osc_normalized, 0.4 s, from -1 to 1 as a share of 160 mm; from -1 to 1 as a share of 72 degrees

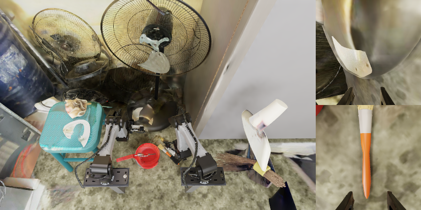R 200 -147 64, 17 13 -98, 70 -71 3, 45. L 470 176 88, 75 -20 -63, -62 11 -78, 36. Camera -171 0 1386, 52 -2 -85, -1 -100 1

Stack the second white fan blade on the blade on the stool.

[0.016, 0.016, -0.212, -0.005, -0.001, 0.001, 0.01, 0.054, -0.017, -0.092, 0.002, 0.002, -0.001, 0.23]
